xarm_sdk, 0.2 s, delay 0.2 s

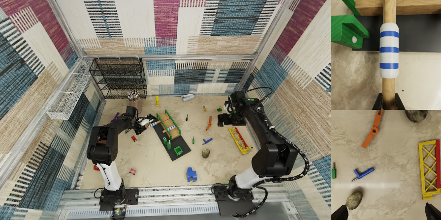R 327 -315 189, 20 0 -98, -1 -100 0, 94. L 404 195 47, 31 -41 -86, -88 -46 -10, 14. Camera -111 61 889, 62 -2 -78, -3 -100 0
right.set_servo_cartesian([326.7, -314.9, 188.6, 179.9, -11.6, -0.3])
right.set_gripper_position(850)
left.set_servo_cartesian([404.4, 195.3, 47.4, -173.1, -30.1, -65.7])
left.set_gripper_position(129)

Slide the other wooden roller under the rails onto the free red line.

right.set_servo_cartesian([326.4, -314.8, 188.5, 179.9, -11.5, -0.3])
left.set_servo_cartesian([410.6, 178.6, 47.0, -173.2, -30.1, -65.9])
left.set_gripper_position(0)
